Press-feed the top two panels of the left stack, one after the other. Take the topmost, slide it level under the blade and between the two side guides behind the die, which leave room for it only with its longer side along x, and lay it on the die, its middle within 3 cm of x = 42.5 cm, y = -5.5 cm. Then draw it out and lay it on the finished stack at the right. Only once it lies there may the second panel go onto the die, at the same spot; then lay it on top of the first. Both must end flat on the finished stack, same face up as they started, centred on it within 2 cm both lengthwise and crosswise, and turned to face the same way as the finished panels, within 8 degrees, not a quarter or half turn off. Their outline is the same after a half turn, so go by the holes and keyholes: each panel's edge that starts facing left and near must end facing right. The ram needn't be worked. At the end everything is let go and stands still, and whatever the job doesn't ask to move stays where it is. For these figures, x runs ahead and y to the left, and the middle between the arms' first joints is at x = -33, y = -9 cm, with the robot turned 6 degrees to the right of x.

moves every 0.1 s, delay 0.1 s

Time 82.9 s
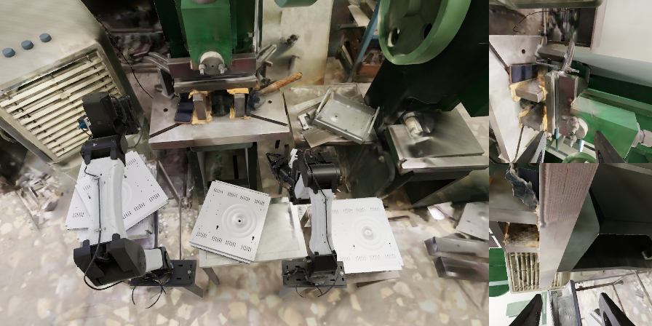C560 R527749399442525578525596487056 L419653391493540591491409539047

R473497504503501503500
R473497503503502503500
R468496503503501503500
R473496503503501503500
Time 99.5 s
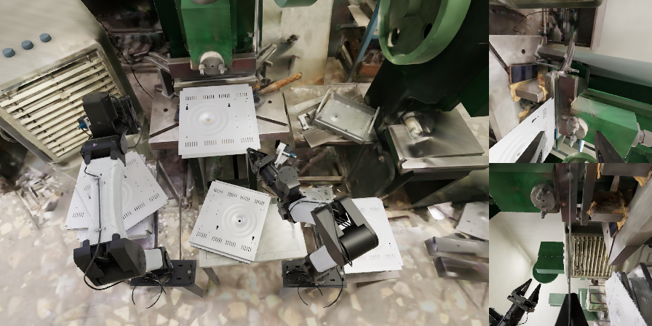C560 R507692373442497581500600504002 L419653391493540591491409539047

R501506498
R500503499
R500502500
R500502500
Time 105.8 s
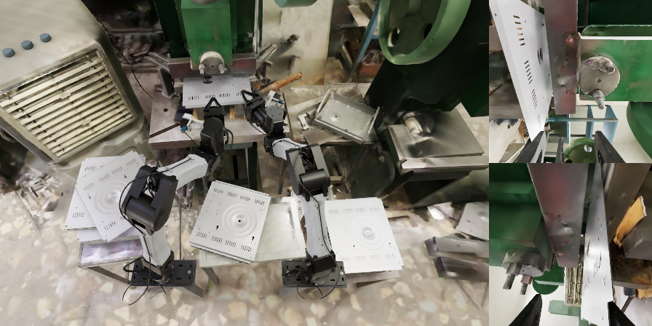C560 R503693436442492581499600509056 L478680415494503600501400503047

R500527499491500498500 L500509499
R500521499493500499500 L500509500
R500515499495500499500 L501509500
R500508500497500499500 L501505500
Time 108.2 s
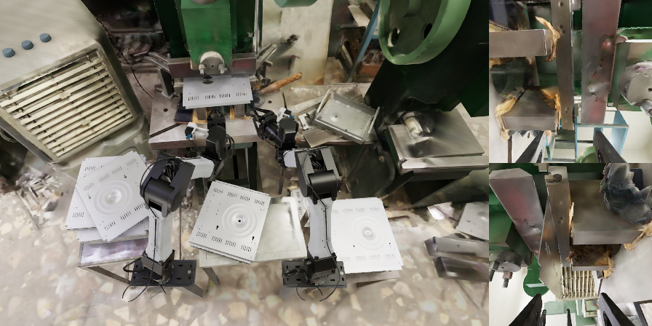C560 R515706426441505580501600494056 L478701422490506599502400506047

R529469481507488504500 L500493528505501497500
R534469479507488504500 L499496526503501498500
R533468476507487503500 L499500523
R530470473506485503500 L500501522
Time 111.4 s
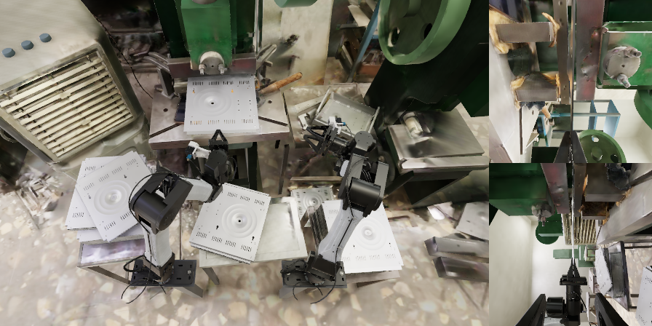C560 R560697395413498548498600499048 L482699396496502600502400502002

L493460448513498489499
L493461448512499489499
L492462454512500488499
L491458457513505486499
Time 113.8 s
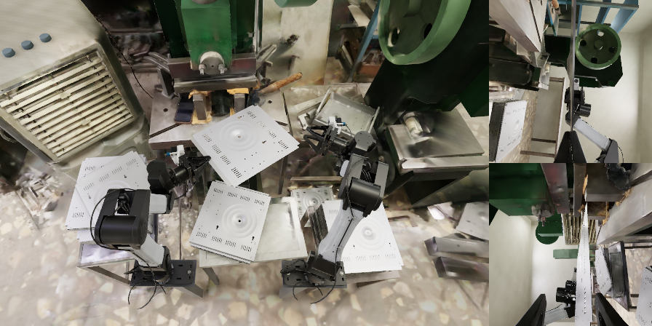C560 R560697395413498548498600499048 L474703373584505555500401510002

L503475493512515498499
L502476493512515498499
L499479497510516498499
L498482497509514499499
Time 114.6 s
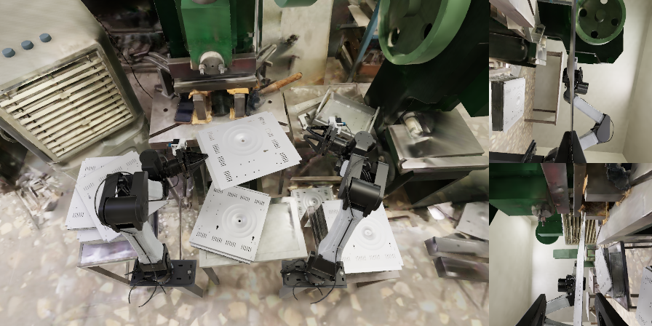C560 R560697395413498548498600499048 L473702374594501533498401510002

L501483495509503500499
L501483497509502500499
L501483498508501500499
L501484499508501500499
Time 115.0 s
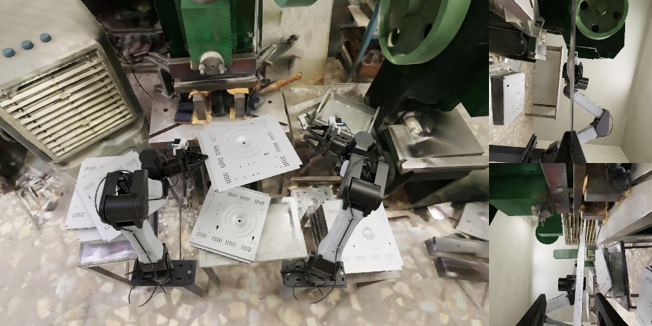C560 R560698395413498548498600499048 L473702373595501531498400509002

L500485499508500500499
L500487499507500500499
L500489499505500500499
L500493499
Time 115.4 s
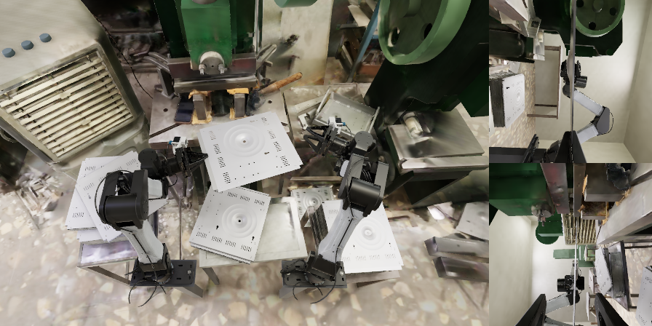C560 R560698395413498548498600499048 L473699372595499530498400504002

L500496500
hold
L500501501
L500502501
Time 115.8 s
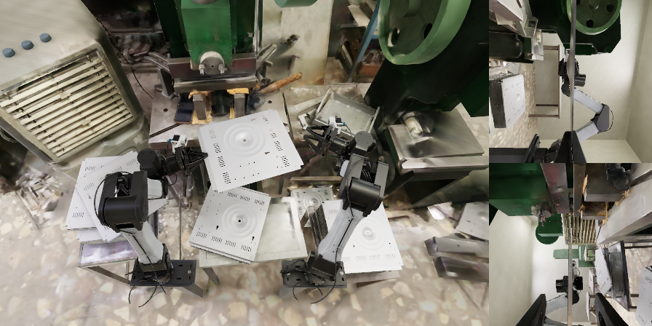C560 R560698395413498548498600499048 L473698372596499530498400502002

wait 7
R496499500
R491499499500498500500
R479498497500495500500
R470496496500493500500
R471495496501493500500
R472493495501493499500
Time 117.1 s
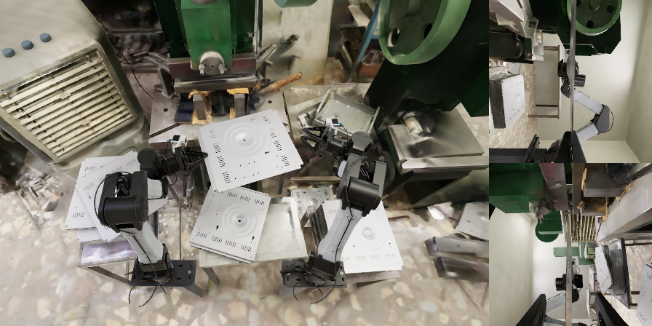C560 R554699394410499544497600498048 L473698372595499530498400502002

R477490495502495499500
R478490495501495499500
R477487494502495499500
R482485495503496499500
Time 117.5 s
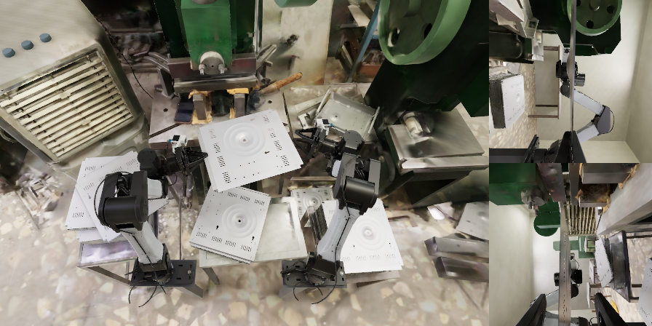C560 R549700393408499540497600496048 L473698372595499530498400502002

R485484495503497499500
R487484496503497499500
R486483496504497499500
R485483495504497499500
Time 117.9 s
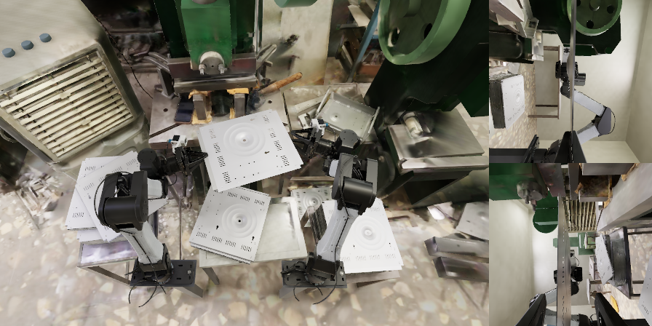C560 R546700392407499538497600496048 L473698372595499530498400502002

R485483495504497499500
R488483496504498499460
R491483497504498499460
R494483497504499499472
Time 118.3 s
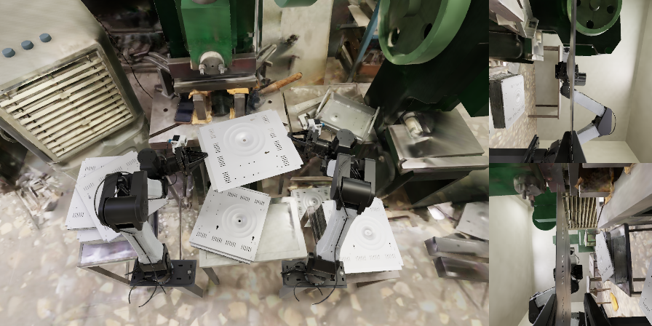C560 R543699392407499536498600496007 L473698372595499530498400504003

R494486497503499500493
R494487497
R494487497
R494489498
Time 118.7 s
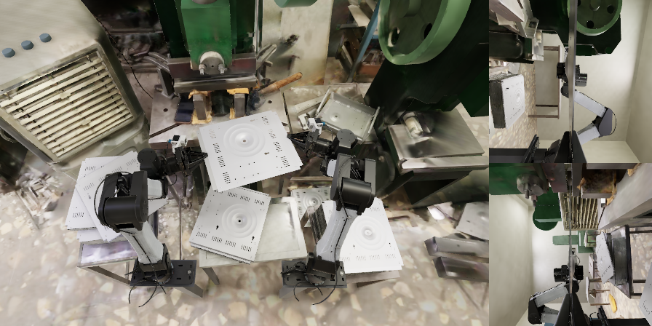C560 R543698392407499536498600498002 L473698372595499530498400502003

R494490498
R494491498
R495493498
R496495499 L500502501
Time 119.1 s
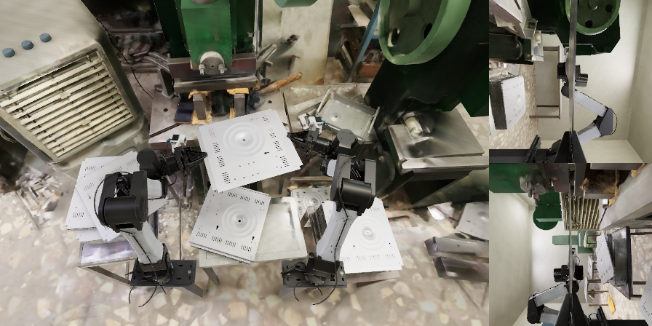C560 R543697391407498536498600500002 L473697372595498530499400500003

R497497499 L500503501497499500499
R497498499 L500503501497499500499
R497499499 L500503501497499500499
R498499499 L501503501
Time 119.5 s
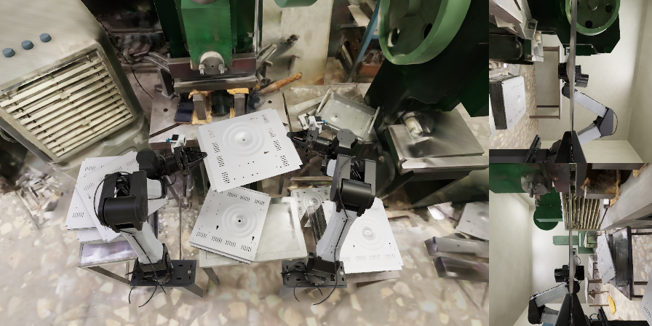C560 R543696391407498536498600499003 L472697372595499530498400500003

R498499499 L501503501
R498499499 L501502501
R498499499 L501502501
R498499499 L501502501
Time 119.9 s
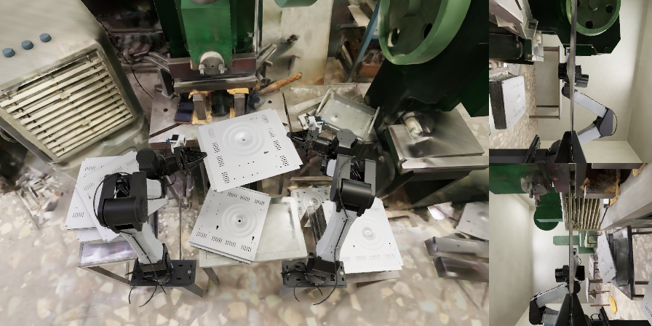C560 R543696391407498536497600499003 L472697372595499530499400501003

R498499499 L500502501
R498499499 L500502501
R498499499 L501502501
R498499499 L500502501
R498499499 L500502501499500500540
R499499499 L500502501499500500540
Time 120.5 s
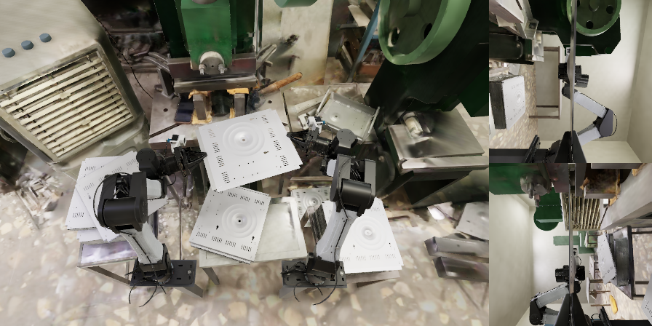C560 R542696391407498536497600498003 L473698373595499532498400503016

L500501498500501500531
R515502505500505500498 L498499497502502500508
R519504509499508500498 L498498496503503500500
R516504509499507500498 L499498496503503500500
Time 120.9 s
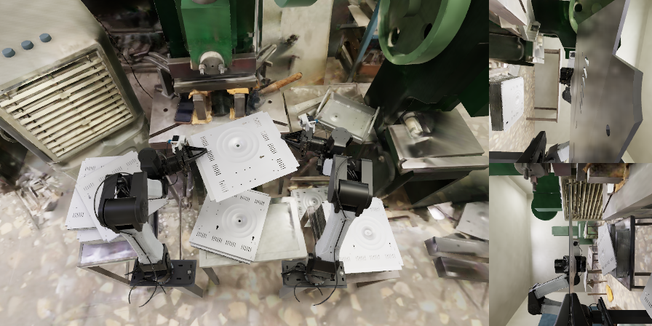C560 R539695389404499530499600500003 L473699373594500533498400505047

R509503507498505501498 L500498496503503500500
R503501505499503501498 L500498497502502500500
R502501503 L499498498
R503502502
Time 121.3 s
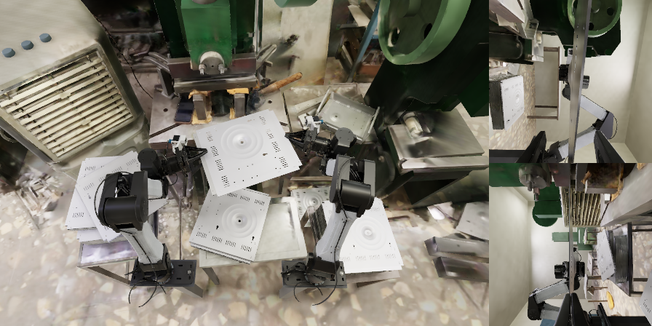C560 R541696390406498534498600500003 L473698372595499531498400503047

R516506502499504500498
R529511503499508500498
R541515502498511500498
R545518500498511500498
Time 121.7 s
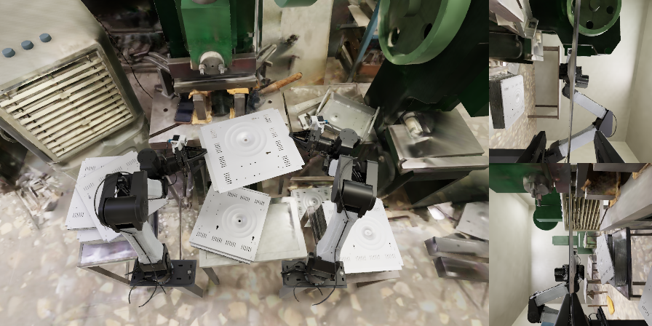C560 R546696391408498539499600501003 L473698372595499530498400502047

R543521498497511500498
R528519498498507500498
R527521496497506501498
R529522494497507501498 L500500502
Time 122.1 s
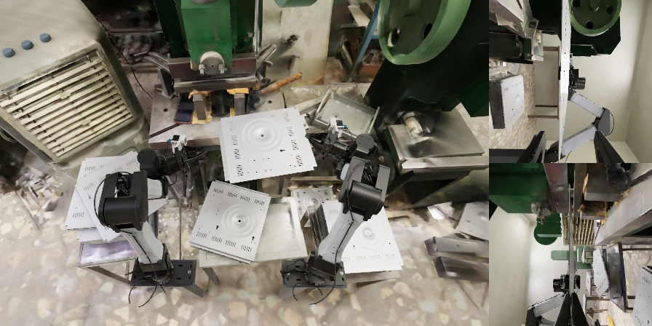C560 R562698392414499552500600502003 L473698372595499530498400503047

R536525492497508501498 L499500503
R530524493497506501498 L499499503
R530524492497507501498 L497496509499496500500
R529524489497507500498 L495492515498493500500
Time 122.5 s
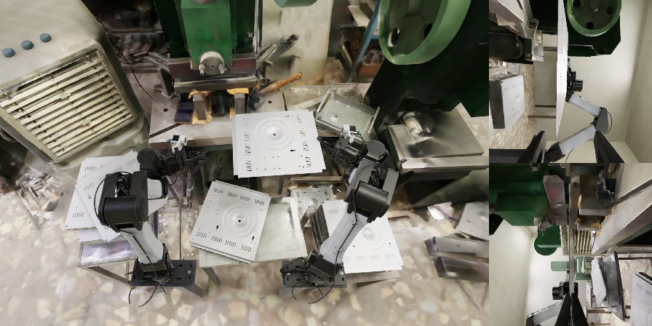C560 R574701390421499561500600501003 L473698373595499531498400503047

R534526487497508501498 L494489521498491500500
R526523489497505501498 L494487519500492500500
R528522487498506501498 L491482523500490500500
R527524484497506502498 L488478527500487500500
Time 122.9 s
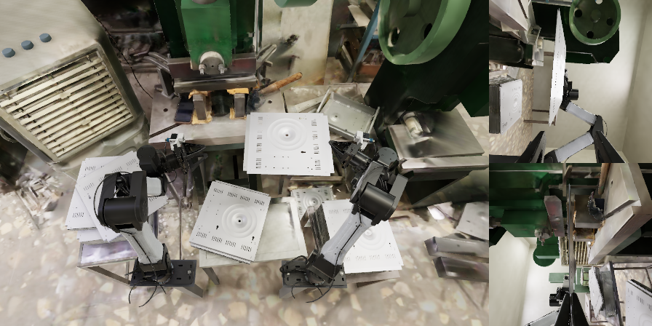C560 R585704388428500570502600501003 L471698377593500537497400508047

R532527481497507502498 L485474533499484501500
R524524484497505502498 L488477527500486501500
R524523483498505502498 L486478526499486501500
R523523480497505502498 L484480526497485501500
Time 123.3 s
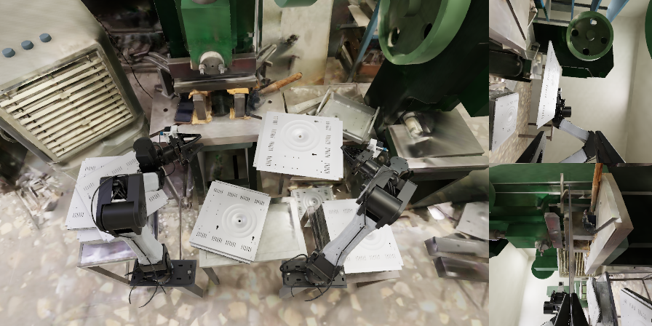C560 R595707384436501577502600500003 L468692385588501547496401509047

R527526477497506502498 L481476529497483501500
R520523480498504503498 L485477523499486502500
R520522478498504503498 L484477521499485502500
R520523476498505503498 L481478521497484502500
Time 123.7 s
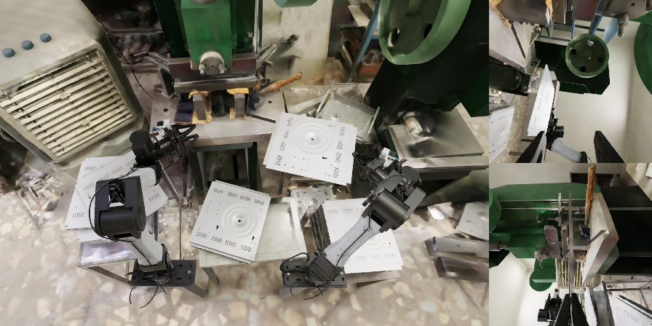C560 R607711378446502584502600499003 L463688393580504560495401514047

R524523473498506503498 L478475523497483503500
R517520477499504503498 L482476518499486503500
R517522476499504503498 L482476515499486503500
R515523473499504503498 L480478513497485503500
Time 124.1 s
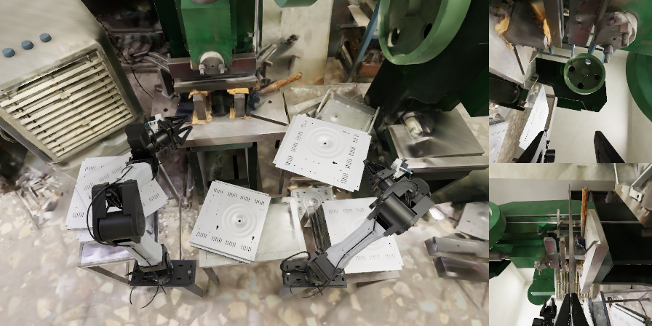C560 R617714371456502590502600499003 L457683399571508570493402518047

R519522469499505503498 L477474514497483504500
R513519475499503502498 L481474511499486504500
R512521474499503503498 L480474508499486504500
R510525472499503504498 L478477507498485504500
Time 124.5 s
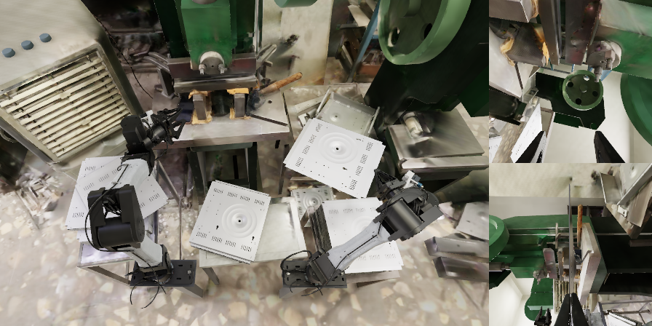C560 R626717364467503594504600498003 L452679403560513579493403521047

R512528468499505504498 L474474507497484505500
R507525474499503505498 L479475504499487505500
R505527473500503504498 L479474501499487505500
R504528473501502504498 L478476498497486505500
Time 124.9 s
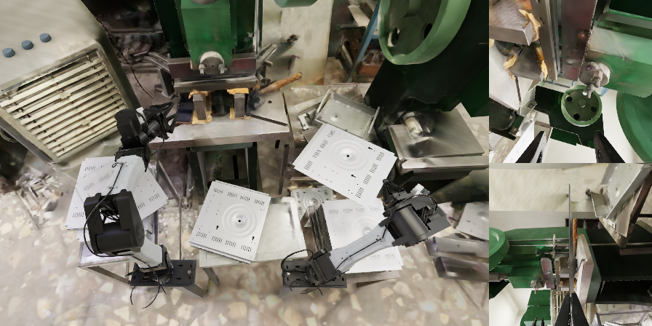C560 R633721356477504597503600496003 L446675405550517585492403524047

R506533469501503504498 L475473498496484505500
R502526474501501503498 L479474497498487505500
R501524473502502501498 L479474494498487506500
R499525472502502501498 L477477491497486506500
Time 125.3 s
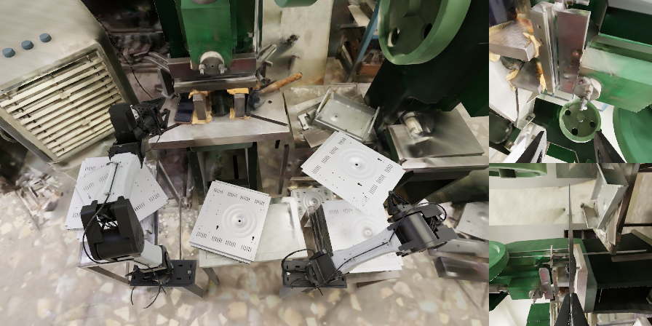C560 R639728348487505599501600495003 L440670405538523590491404528047

R499531468502503503498 L475475489496484506500
R496527474502501503498 L479476489498487506500
R495524473502502502498 L479475486498487506500
R493524472503502501498 L477476483496486507500
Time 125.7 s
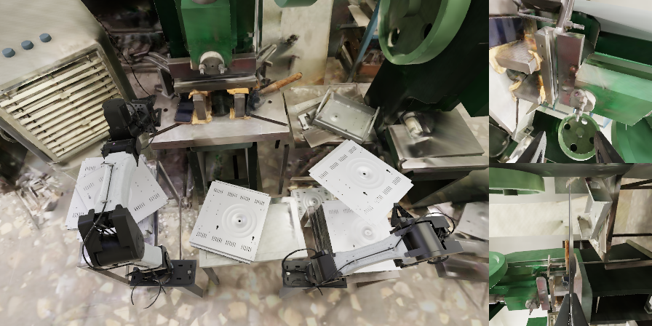C560 R644735338498506600500600494003 L434666404526528592491406531047

R493529467503503501498 L474474480495484507500
R491526474503501502498 L479476482497487507500
R489524473503502501498 L480478480497488507500
R487523473504502501498 L479482478496488507500
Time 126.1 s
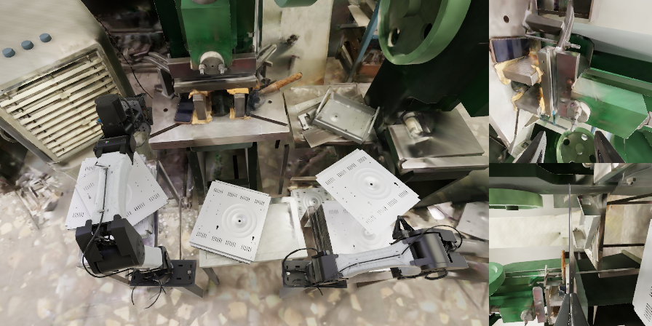C560 R648742327511507599500600493003 L427660400511534593490407535047

R486527469504503502498 L477480475495487507500
R484523475504501502498 L482480478497489506500
R483521475504502501498 L487481480498492506500
R481521475504502500498 L490486483498493505500
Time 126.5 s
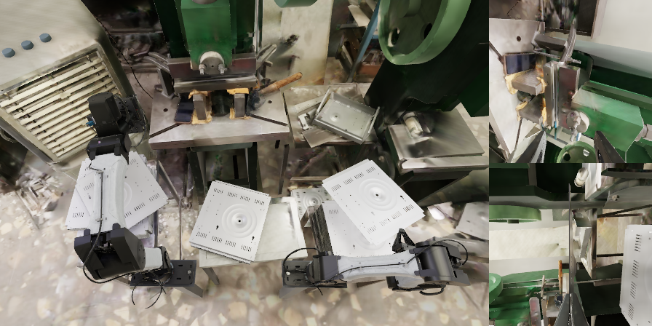C560 R650748317522507597500600493003 L422657395500539592490408539047

R478527471505504501498 L491487484498494505500
R478523478505502502498 L493486486500495504500
R476521478505502501498 L495485488501497504500
R475519478505503500498 L497485490502498504500
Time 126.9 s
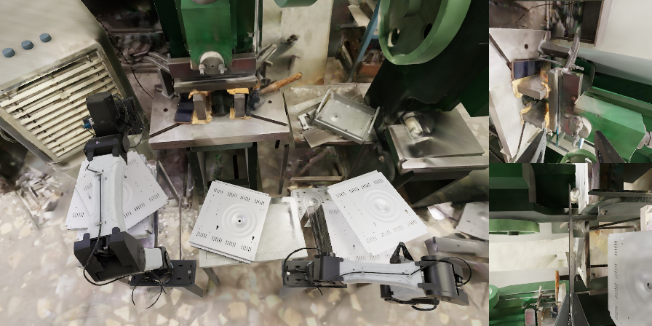C560 R650755306534508594497600492003 L420657393496542591489410542047

R473523474505505500498 L497485492502499504500
R473520481506502501498 L498485493503499503500
R472519482506503500498 L498484493503499503500
R470519483506503499498 L499486494503499503500
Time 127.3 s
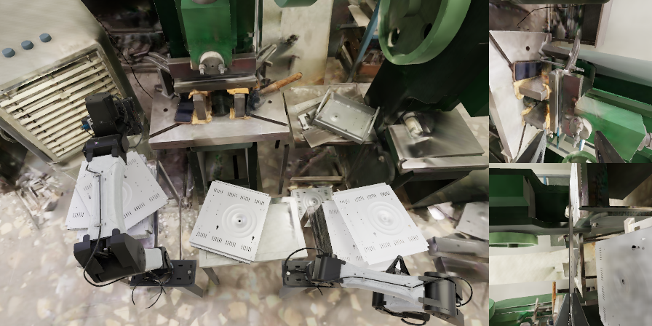C560 R648761296545509589496600492003 L419657392495542590490410542047

R466522480506505499498 L500490496502500502500
R465528482507505499498 L500497499
R466531487506504498498
R470524499507499498498 L500503501
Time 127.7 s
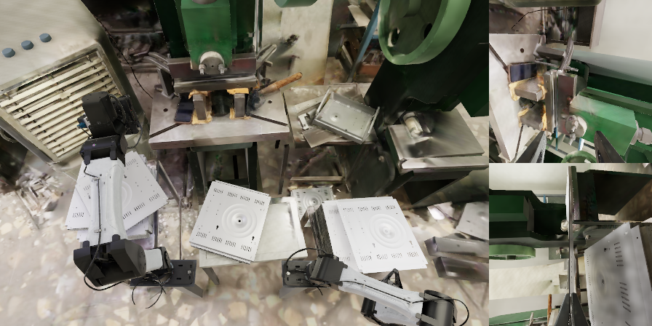C560 R644771285559510580495600492003 L419653391494540592492408539047

R472525508507496498498 L500503501
R475524513507494497498 L500502501
R474524515508493498498 L500502501
R473521517509493499498 L500502501
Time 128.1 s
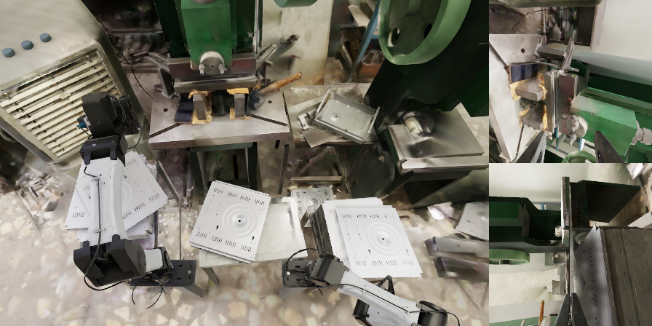C560 R642781282561510578496599490003 L419653390493540591492408539047

R474517517508493499498 L501502501
R475516517508493499498 L501502501
R475516517508494500498 L501502501
R476515517507495501498 L501502501
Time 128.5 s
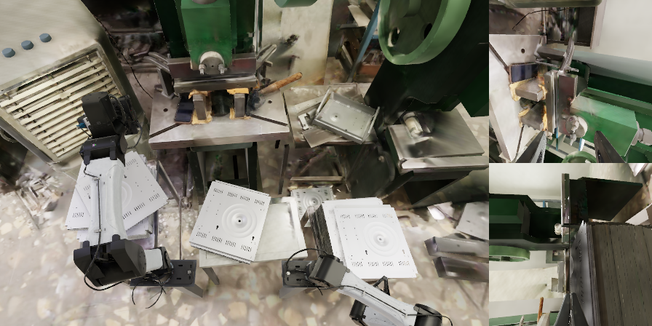C560 R641785283560507580499600492002 L419653390493540591492408539047

R477515516506496502498 L500502501
R478515516506497502498 L500502501
R479515515505497502498 L500502501
R479516515505497502498 L500502501
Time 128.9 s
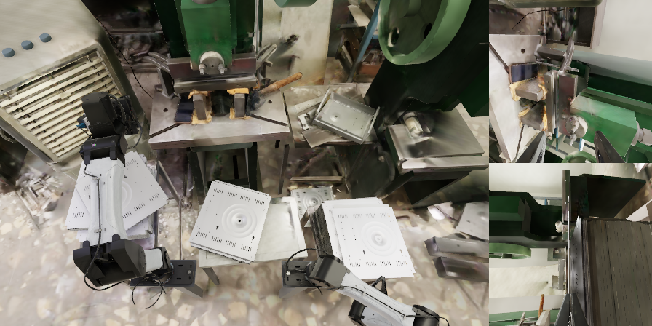C560 R640787283559505581499600494003 L419653390493540591492408539047

R480515514505498502498
R481513514504498502498
R481511514504498503498
R482509514503498502498
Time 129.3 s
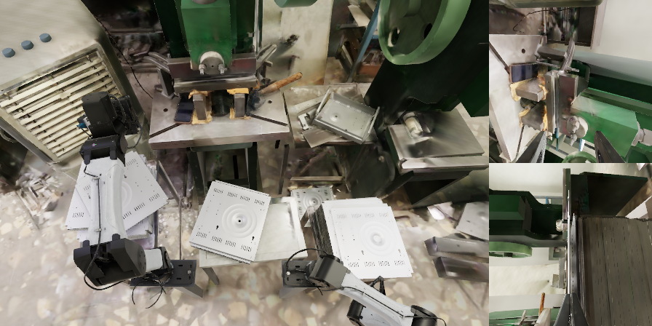C560 R639789283558504581500600495003 L419653391493540591492409540047

R482509513503498502498
R482509513503498502498
R484508512503499503498
R488505509503499502498
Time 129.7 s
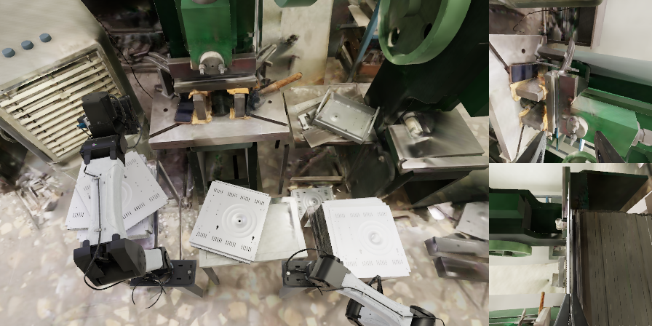C560 R636791285558504582500600496003 L419653391493540591492409540047

R493502505503499502498
R496501503502500503498
R498501502502500503498
R498501501502500503498
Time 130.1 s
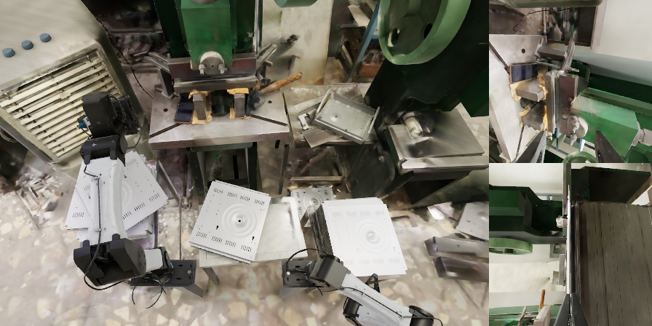C560 R635791286557503582500600496003 L419653391493540591492409540047

hold
hold
hold
R499501503
R499501505501499502498
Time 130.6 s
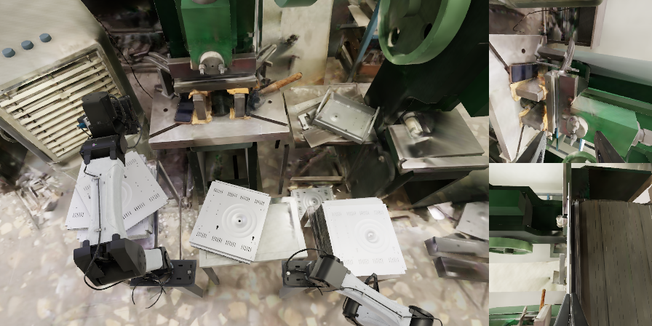C560 R634791286557502582500600497003 L419653391493540591492409540047

R498501509501497502498
R497501513501496502498
R496501515500495502498
R495501515500496502498
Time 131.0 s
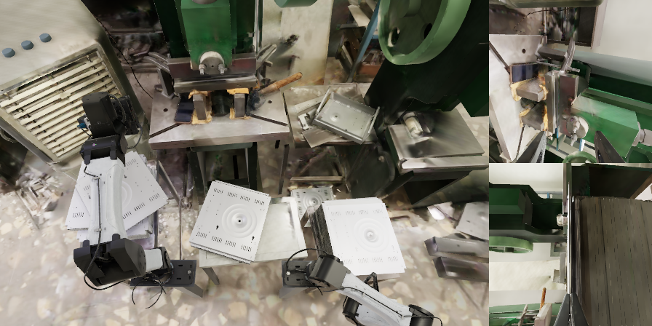C560 R634791288555502584500600497003 L419654391493540591492409540047

R497501510
R498501506
R500501501500500501536
R501500497500501501536
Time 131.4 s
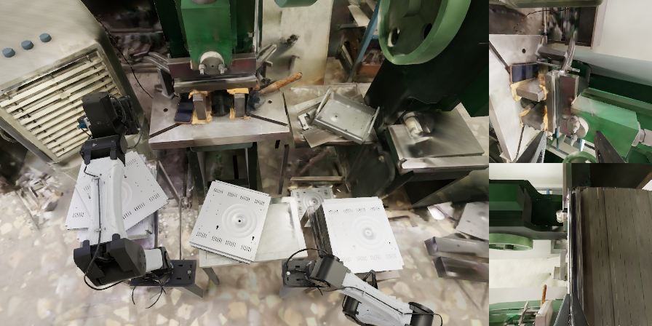C560 R633791290554503584497600498014 L419654391493540591492409540047

R502498496500501499540
R504494494499501496520
R505493493498501494511
R505492492498501494500
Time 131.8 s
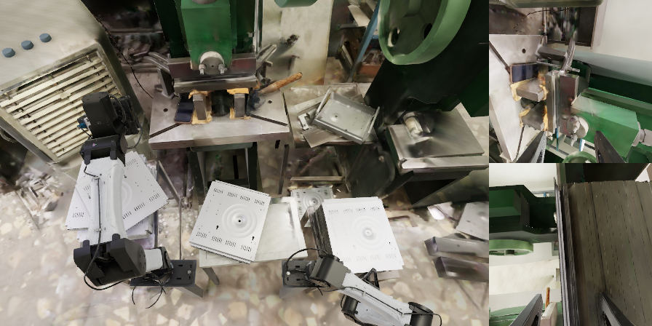C560 R632792290555505584491600500056 L419654391493540591492409540047

R506492485497503493500
R507491480497505493500
R508490471496508492500
R509489466496510492500
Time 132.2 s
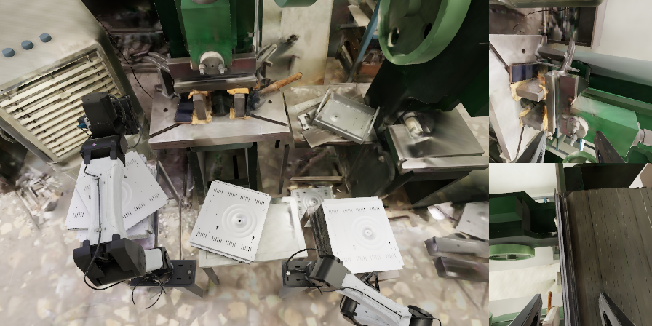C560 R632792286560505580490599502056 L419653391493540591492409540047

R511476466495509492500
R514464469494507492500
R517443477493503491500
R521429480492501490500
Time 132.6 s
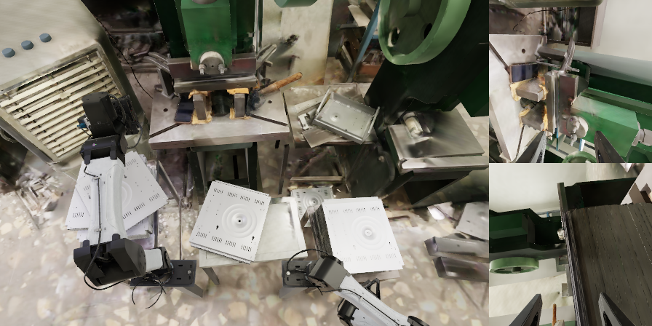C560 R632786280567506574487599504056 L419653391493540591492409540047

R518434485492500490500
R514445489492500490500
R510467491493499491500
R509479492494499492500
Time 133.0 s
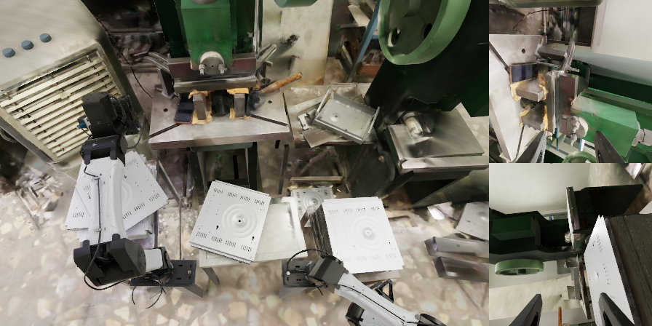C560 R634771278568507573488599502056 L419653391493540591492409540047

R509486492494499491500
R509487492494499490500
R509487492493499490500
R509487493493498490500
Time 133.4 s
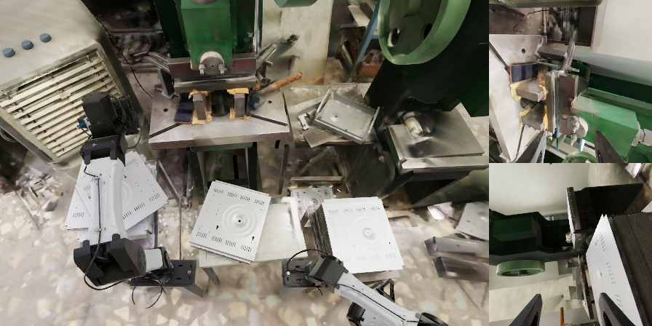C560 R635770277568507573488599501056 L419653391493540591492409540047

R508488494495498491500
R506490495496499493500
R503494498498499495500
R500496501499499497500
